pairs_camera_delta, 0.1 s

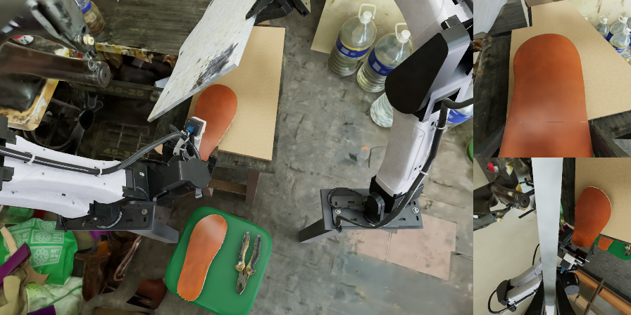R 31 -261 557, -71 38 59, 69 52 50, 9. L -91 -34 727, 31 -56 77, 91 40 -8, 81. Camera 716, -1 -34 -94

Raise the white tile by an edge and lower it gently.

R: position x=-15 y=-4 z=-3 rotation rx=-1.4 ry=-2.6 rz=+0.5 grip=-9 | L: position x=-10 y=-16 z=+12 rotation rx=+1.6 ry=-3.7 rz=-2.6 grip=-41
